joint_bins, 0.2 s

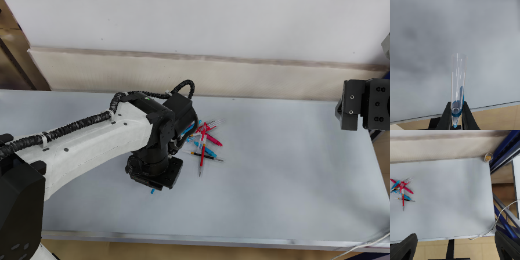R joints -13 76 99 -84 -6 -10, 274 -277 312, 50 0 -86, -2 -100 -1, 94. L joints -32 98 67 -64 0 -16, 233 81 58, -8 4 -100, -29 -96 -1, 12. Camera -13 -21 692, 53 4 -85, 7 -100 0

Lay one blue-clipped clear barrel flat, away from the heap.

128 128 128 128 128 128 255 122 119 102 140 129 103 0
